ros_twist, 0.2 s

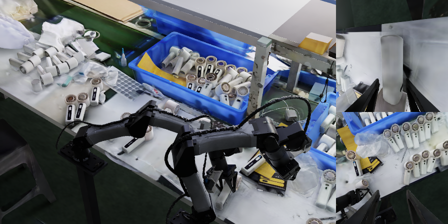R 220 -477 254, 45 -20 -87, -41 -91 0, 57. L 213 -277 27, -13 -49 -86, -8 87 -48, 54. Camera -778 -762 1313, 61 47 -64, 61 -79 0

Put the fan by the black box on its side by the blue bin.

right_twist: {linear: {x: 0.000, y: 0.000, z: 0.000}, angular: {x: 0.00, y: 0.00, z: 0.00}}
right_gripper: {position: 0.058}
left_twist: {linear: {x: -0.002, y: 0.002, z: 0.000}, angular: {x: 0.00, y: 0.00, z: 0.00}}
left_gripper: {position: 0.055}
